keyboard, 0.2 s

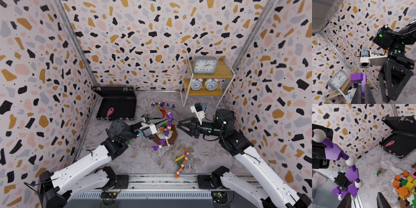R 128 535 317, -94 21 28, 35 49 80, 32. L 50 455 292, 93 -29 23, 36 61 -70, 6. Camera 879, 2 77 64, 100 -2 0

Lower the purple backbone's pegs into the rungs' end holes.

R> a5 r2 s7 q1 j1 L> a4 r6 w2 l1 x6
